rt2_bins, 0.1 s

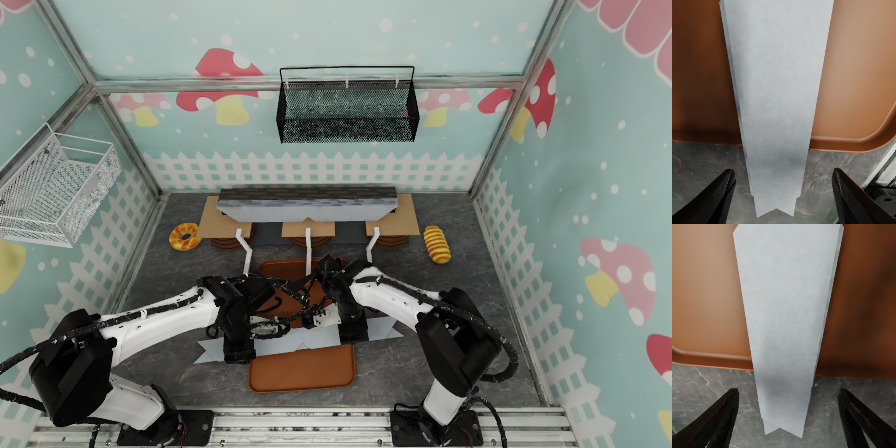R 222 -113 56, 2 -2 -100, 99 16 1, 78. L 177 148 52, 0 4 -100, -99 -15 -1, 78. Camera -119 -75 894, 63 0 -78, 0 -100 0

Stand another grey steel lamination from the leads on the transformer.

0 128 128 126 128 128 128 39 128 128 126 128 129 127 40
